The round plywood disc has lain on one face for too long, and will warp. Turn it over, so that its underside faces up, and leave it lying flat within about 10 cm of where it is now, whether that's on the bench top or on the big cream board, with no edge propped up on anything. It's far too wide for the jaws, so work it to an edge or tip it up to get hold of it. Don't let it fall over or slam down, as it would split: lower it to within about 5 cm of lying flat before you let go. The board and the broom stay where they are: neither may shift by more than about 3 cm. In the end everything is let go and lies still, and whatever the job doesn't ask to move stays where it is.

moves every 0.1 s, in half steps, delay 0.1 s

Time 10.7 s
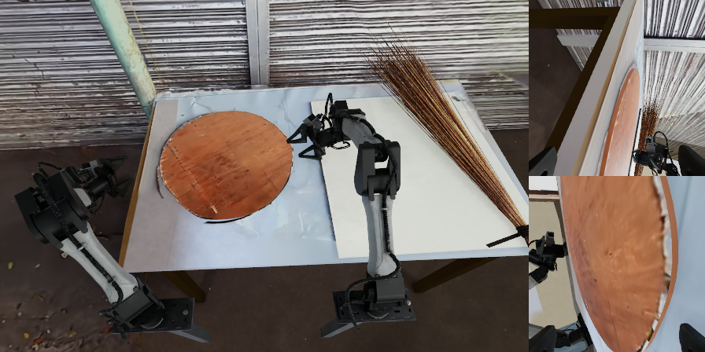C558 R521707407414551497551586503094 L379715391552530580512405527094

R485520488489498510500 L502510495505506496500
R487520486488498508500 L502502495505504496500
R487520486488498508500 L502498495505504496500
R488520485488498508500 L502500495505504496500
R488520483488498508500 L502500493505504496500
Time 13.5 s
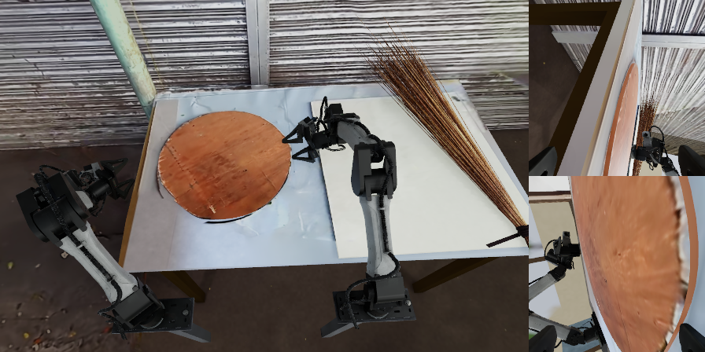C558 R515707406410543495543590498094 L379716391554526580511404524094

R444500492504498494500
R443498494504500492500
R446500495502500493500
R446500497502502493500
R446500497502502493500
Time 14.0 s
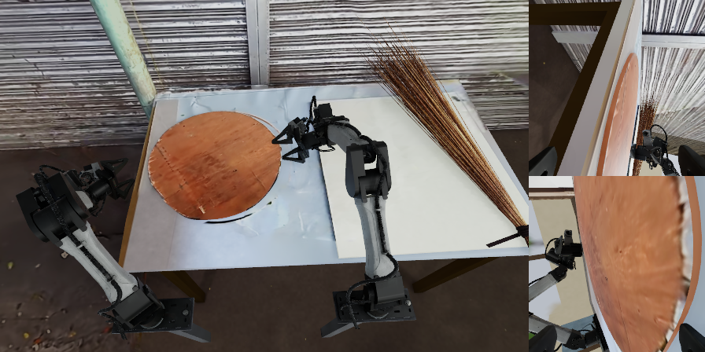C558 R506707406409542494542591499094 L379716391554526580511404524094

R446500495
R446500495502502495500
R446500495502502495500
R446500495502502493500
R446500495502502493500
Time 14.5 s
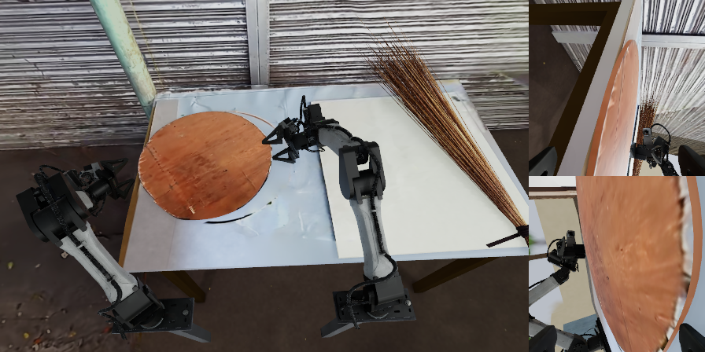C558 R497707405409540493540592499094 L379716391554526580511404524094

R446500497502502493500
R446500497502502493500
R449500499502502495500
R449500499
R462500500
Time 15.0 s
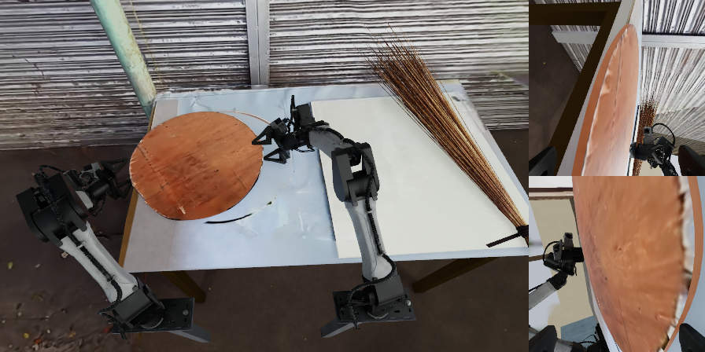C558 R489707405410542494543590499094 L379716391554526580511404524094

R473500501
R484500503
R489500504
R489500504
R489500504
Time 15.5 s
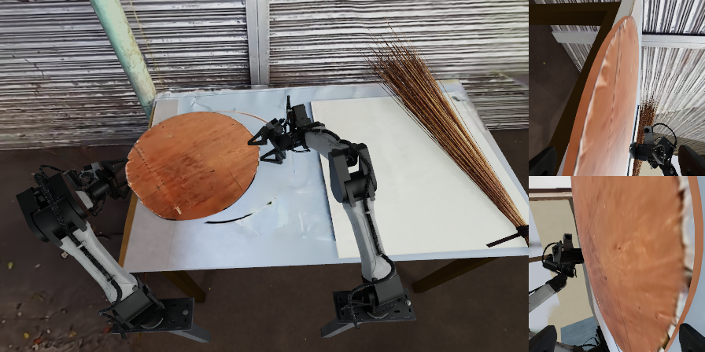C558 R486707404410543494543590498094 L379716391554526580511404524094

R489500504
R491500503
R492500503
R494500502
R494500502
R494500502
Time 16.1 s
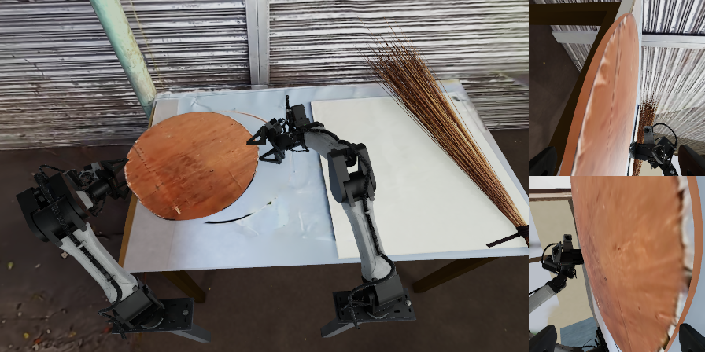C558 R486707404410543494543590498094 L379716391554526580511404524094

R496500501
hold
hold
R505498502 L499496498503500501481
R511496502 L498490494504500501481
R522492503 L497484492509500501471
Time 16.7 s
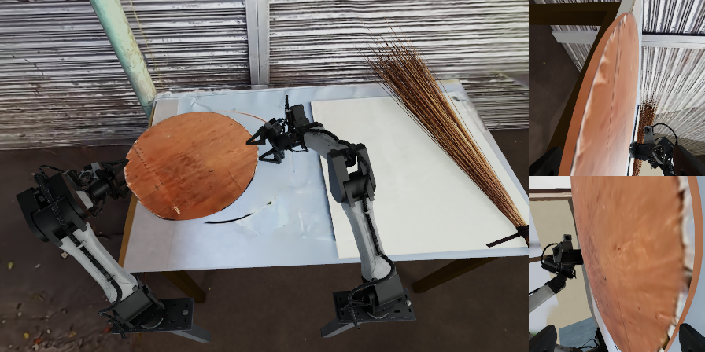C558 R485707405410543495543590499094 L379717391554526580511404524081

R530488502 L496474493513502502480
R543482502 L496464495520502502471
R554476503 L496450501525504504480
R575464502 L497444503529506505470
R590454499 L499442504532508506480
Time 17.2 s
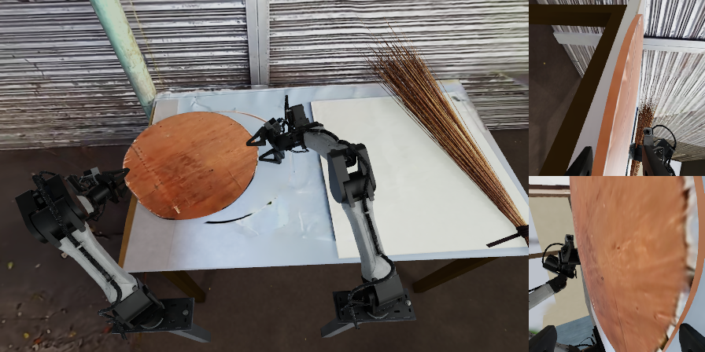C558 R486707404410543494543590502094 L379718388552525582508403525034

R628438490494522494500 L501438504532510506472
R654420481492540490500 L503440503529512505481
R669408474493560486500 L507440502524512502491
R658396486501572485500 L506452500515508501493
R642386496512576485500 L510448503512508504493
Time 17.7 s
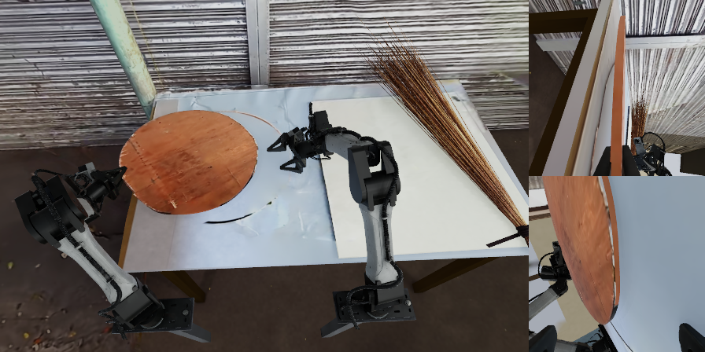C558 R506707395414551501550585481094 L378711389553516583510401513008

R635374505521578487500 L514440510510508509494
R639374505523582488500 L521418518510510516494
R651384501521584487500 L527396529510512522494
R666394490518584485500 L530370538513514532494
R677402480516584484500 L538350548515518537494
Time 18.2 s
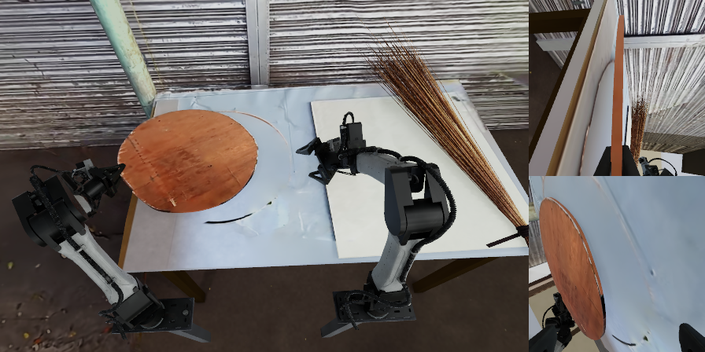C558 R529699387432564535548575455094 L378706390553519583513402514007

R688412469516574486500 L540340548518518540494
R691422458514566487500 L538338544521518542494
R672438454511548490500 L533358533520516540494
R648450449508532493500 L527372524519516538494
R604458458509514495500 L522392516519512531494
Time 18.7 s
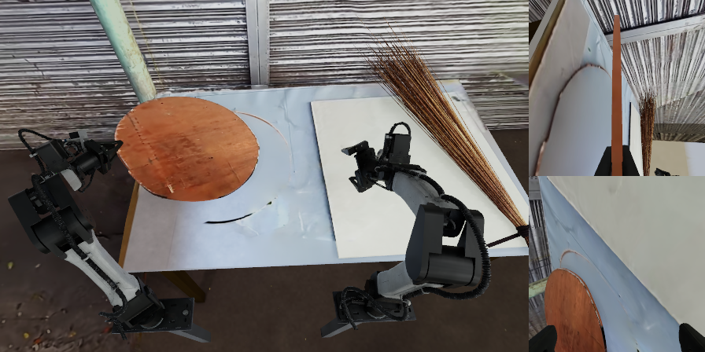C558 R562692381459569559531572438094 L382686398555526579529405511007

R572460463511504496500 L520400510521512531494
R533454472516496499500 L517414507522510526494
R514448480519494500500 L517420507524512526494
R507446485519494500500 L515424507526510525494
R507444489519496500500 L515426507527510523494
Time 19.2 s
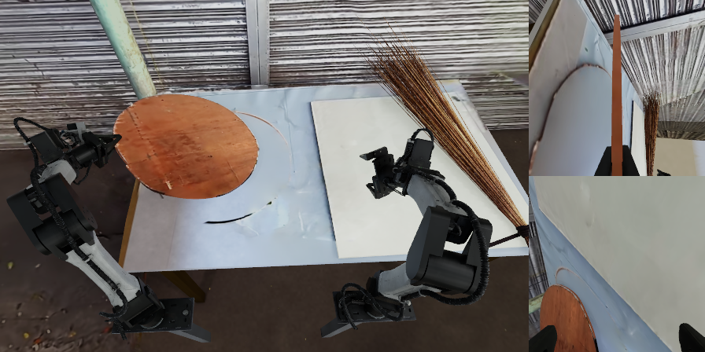C558 R573694377464572559529569433094 L383682399555530578533406513007

R509444490519496500500 L515426507527510524494
R510442492521496499500 L515428507527510523494
R508448493518498498500 L515432507525510523494
R502462495514498497500 L509446508521508518494
R499478496508498499500 L502466506514504510494
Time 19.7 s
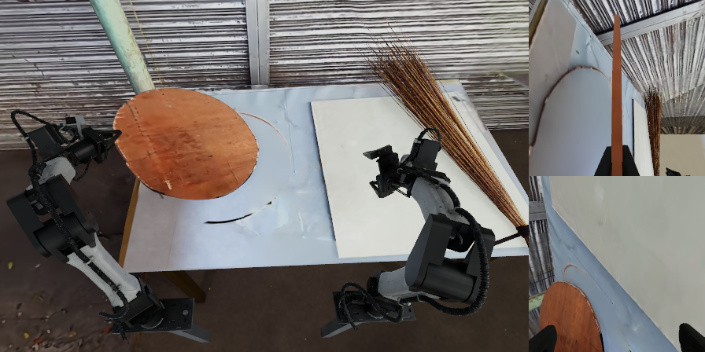C558 R574689376463568563530573438094 L385676399556529578539408506007

R499494498 L495484504508502504494
L494494502
L495494504
R503498501 L497496503
L497498503
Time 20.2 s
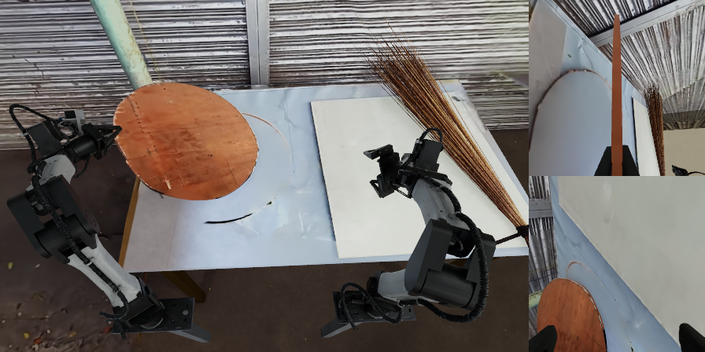C558 R574687375462567564530574440094 L386673400557528578543410501007

R503498501 L494498502
L496498501
L496498501
L496500501
L496500501
L496502501
L496502501
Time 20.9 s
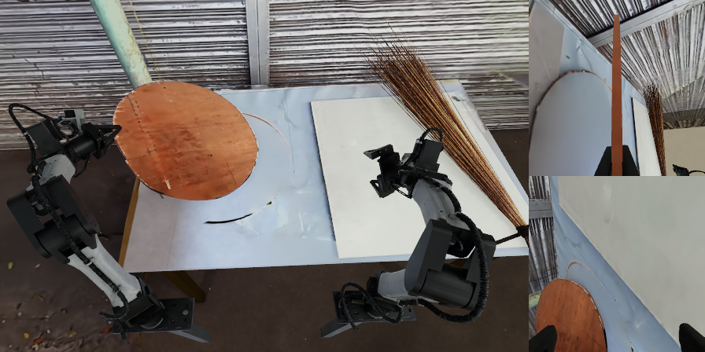C558 R574687375462567564530574440094 L386672400557527578543410500007

L496502501
L497488503501498502494
L498474505502500506494
L496442508503500516494
L499418509503502522494
L494388502505500532494
L492374494503498539494
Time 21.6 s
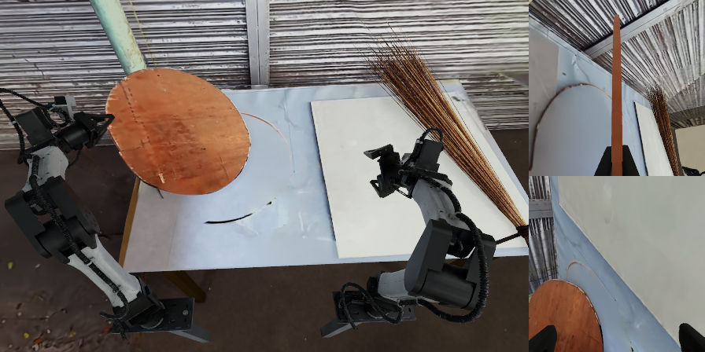C558 R574687375462567564530574440094 L384663403555527579552415493007

L482370483502490544494
L473374476503484546494
L468400473502478544494
L467416471502474542494
L488436477502476544494
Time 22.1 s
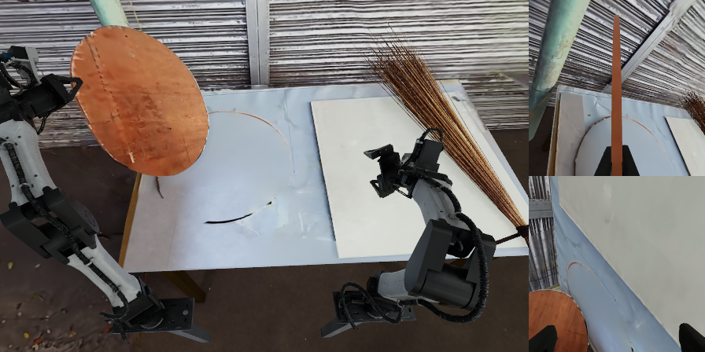C558 R574687375462567564530574440094 L374628403532532589584447489007

L508440480504480549494
L560442477510492560494
L597438469515498575494
L634450454519506586494
L643470449520510588494
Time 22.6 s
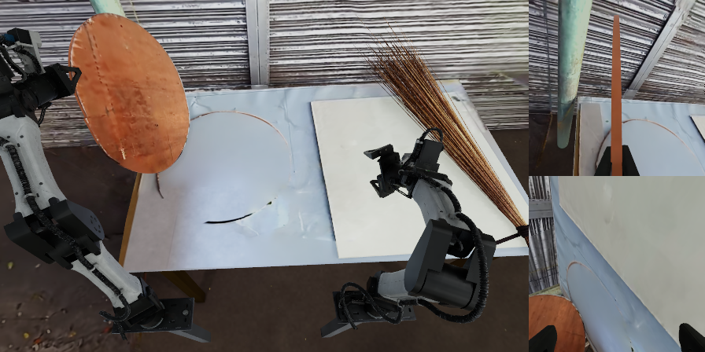C558 R574687375462567564530574440094 L384618400521535591595471489007

L636496447518510585494
L629516450516510579494
L622534448516506573494
L615550448516502571494
L606566447514498567494
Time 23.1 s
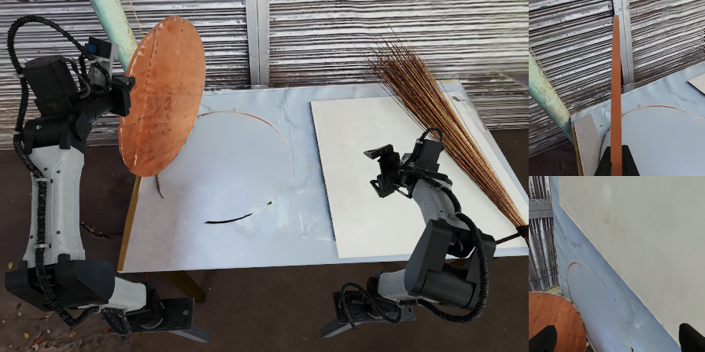C558 R574687375462567564530574440094 L422614387527533591593515467007

L599578449514492567494
L591592452514488565494
L586602456513484563494
L579614465515478562494
L574622470514474561494
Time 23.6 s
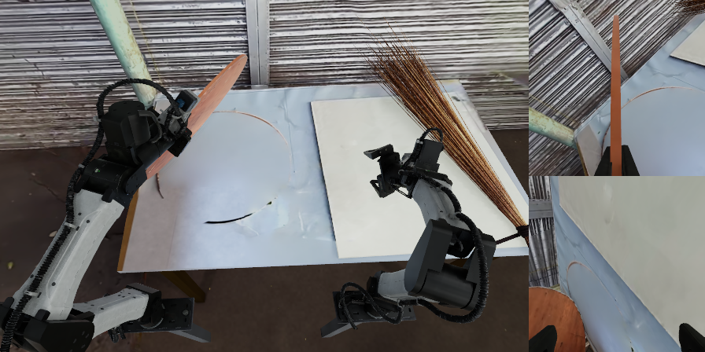C558 R574687375462567564530574440094 L454627372529533590574552457007

L569632480516470558494
L565634486515466556494
L561642498516462554494
L561652505516460554494
L554660509518460551494
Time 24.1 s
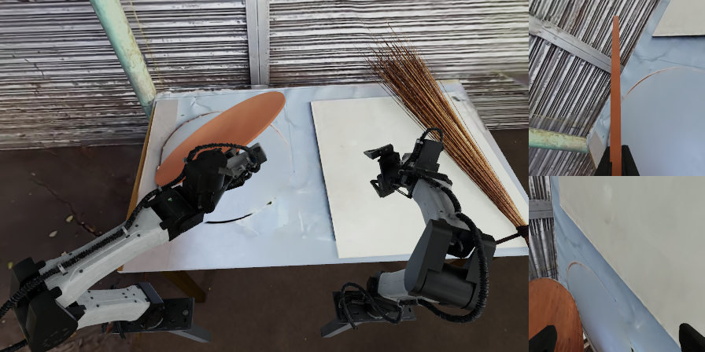C558 R574687375463567564530574440094 L481649364521532593549579462007

L546662510519460549494
L534660512519460544494
L523654511518460540494
L508642510516462535494
L499632509514462529494
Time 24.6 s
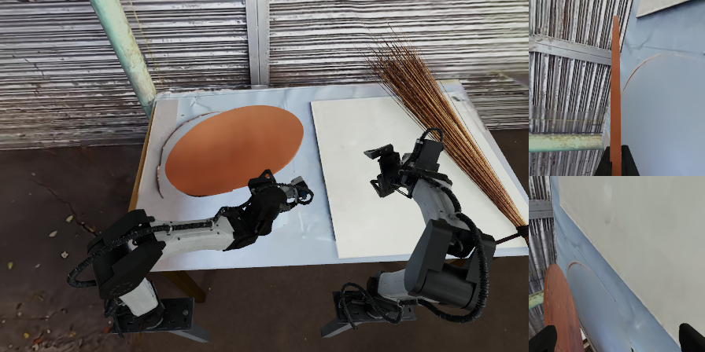C558 R574687375463567564530574440094 L501677366505525597524594475007

L489614510512464523494
L485606512511464520494
L477600508510468518494
L474600505510468518494
L466590501508472516494
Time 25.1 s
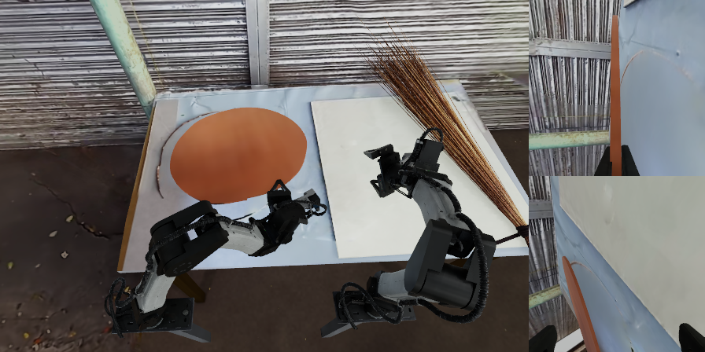C558 R574687375463567564530574440094 L508693369496517598513598483007

L463580498507472514494
L458562493503474509494
L454548490501476508494
L451542487498478507494
L451542487498478507494
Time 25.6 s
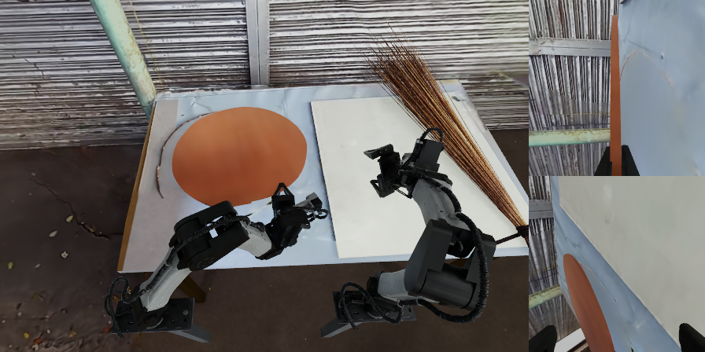C558 R574687375463567564530574440094 L510701371493512599509599489007

L451542487498478507494
L451542487498478507494
L453540486497478510494
L454538488497478510494
L454528490498480507494
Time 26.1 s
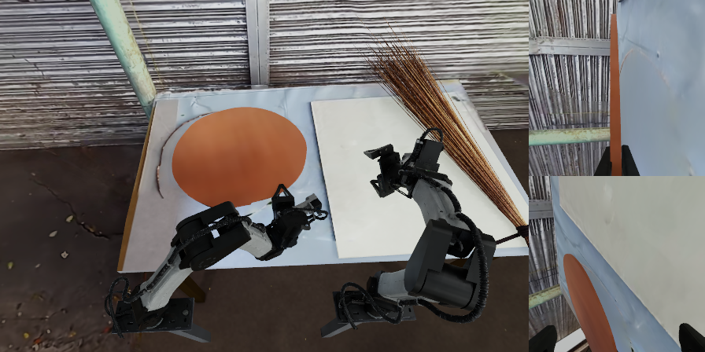C558 R574687375463567564530574440094 L510703370491512599509599489007

L457520492499482504494
L466512495499484504494
L476504498501486504494
L485502501501492502494
L494500502
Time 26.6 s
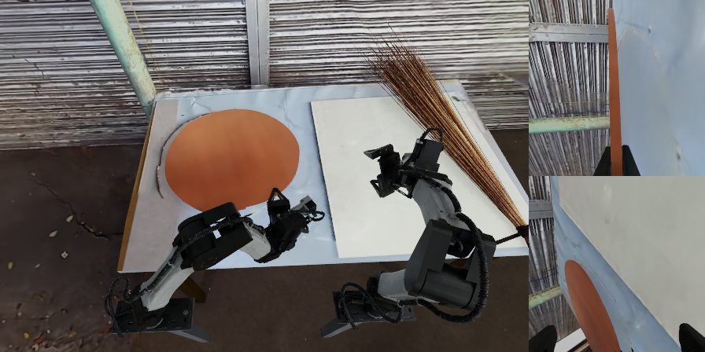C558 R574687375463567564530574440094 L505706369483512598508599489008

hold
L503496503
L503498503
L503498503
L505498502
L503498503
L503498501
L504498501
L503498501
L503494503488502502514
L503492503477504501508
L504488507465504502514
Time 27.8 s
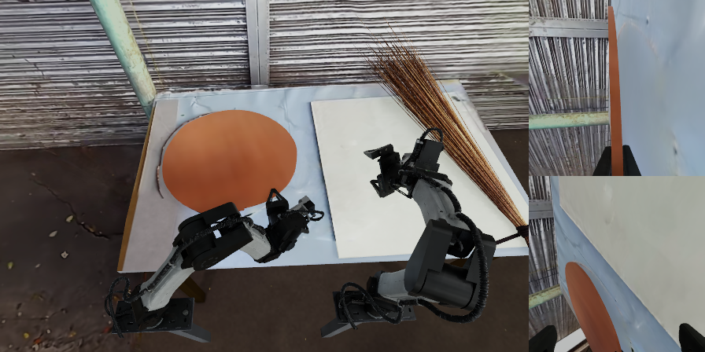C558 R574687375463567564530574440094 L503708369481514597509599487013

L509484508454508503506
L517484507452510502513
L520482504451512500509
L522482501459512497511
L520484497464512500506
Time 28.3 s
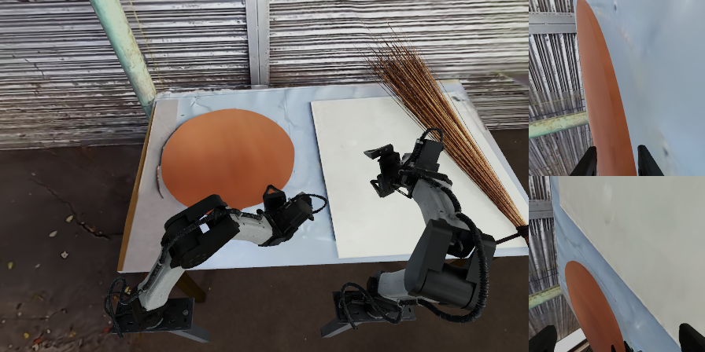C558 R574687375463567564530574440094 L501712372479537590508593464033

L520480497474510498505
L520484495479512501500
L520486485485512501500
L523486475486512503500
L525488462488514502500
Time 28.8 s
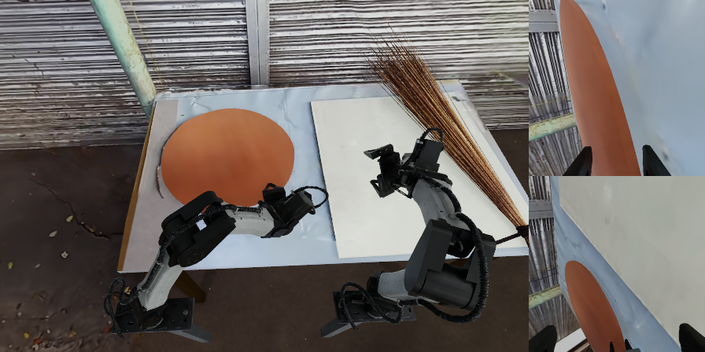C558 R574687375463567564530574440094 L501713373479546586511589456039

L527488449487514505500
L528488433487516506500
L529486418488516508500
L530476407488516508500
L525464407490514508500
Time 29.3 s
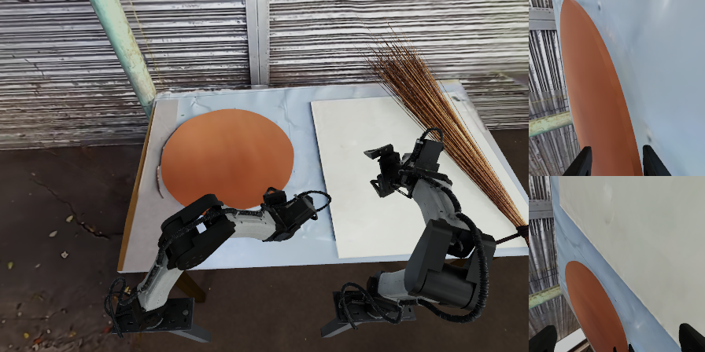C558 R574687375463567564530574440094 L502713368480547586513588455040

L516438418492512507500
L510416429492508509500
L503404446493508511500
L507398458495508510500
L506414468495508510500
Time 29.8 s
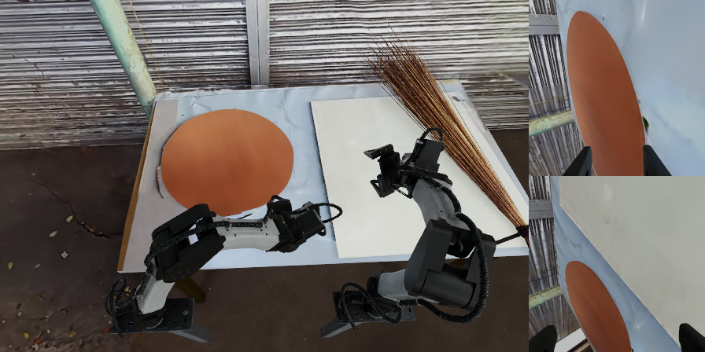C558 R574687375463567564530574440094 L505704358482549585513587452040

L505430473495508510500
L505454473495510510500
L505466473495510510500
L508468474497510510500
L511468475496512508500
